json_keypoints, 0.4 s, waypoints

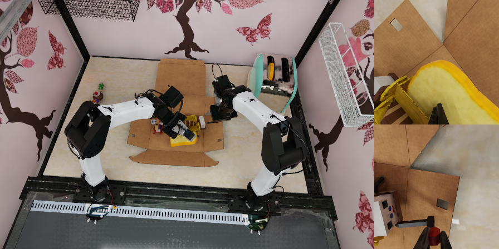R 330 -161 96, 24 7 -97, 24 -97 -1, 13. L 248 -17 81, -9 -55 -83, -76 58 -30, 0. Camera -184 -35 915, 50 1 -87, 6 -100 2
{"right": {"points": [301.6, -170.1, 212.5, 326.3, -145.2, 96.6, 334.4, -177.4, 96.2]}, "left": {"points": [259.3, 49.0, 180.6, 240.3, -11.3, 78.2, 255.5, -22.9, 84.1]}}

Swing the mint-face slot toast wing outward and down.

{"right": {"points": [300.2, -162.1, 210.7, 324.1, -141.2, 93.9, 331.3, -170.9, 94.1]}, "left": {"points": [259.4, 49.0, 181.0, 240.4, -11.3, 78.6, 255.5, -22.9, 84.5]}}
